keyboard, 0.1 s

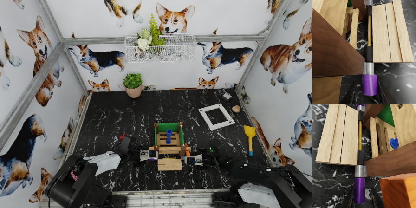R 168 851 340, -71 61 36, 0 -50 87, 26. L -44 853 339, 69 69 20, 5 23 -97, 32. Camera 891, -1 76 64, 100 1 0

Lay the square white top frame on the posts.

R> d10 r8 s2 e1 x1 L> a9 r9 s3 x1
